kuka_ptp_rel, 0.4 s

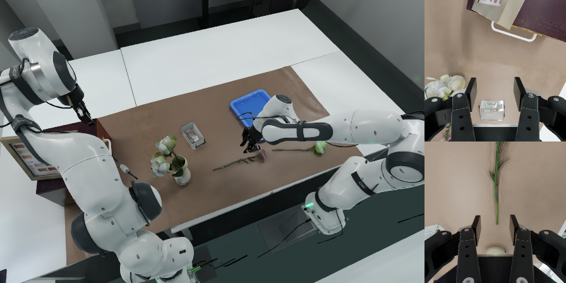R joints 29 -19 5 -148 32 139 105, 349 -99 143, -1 39 -92, -100 5 3, 40. L joints -9 1 15 -72 0 73 -93, 515 501 465, -1 0 -100, 98 21 -1, 49. Camera -121 250 1150, 48 -18 -86, -35 -94 0

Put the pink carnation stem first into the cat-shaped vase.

R: PTP_REL {A1 -1.70, A2 3.70, A3 2.62, A4 -2.54, A5 -0.14, A6 5.37, A7 -0.01}
R: GRIP(39.6)
L: GRIP(48.7)
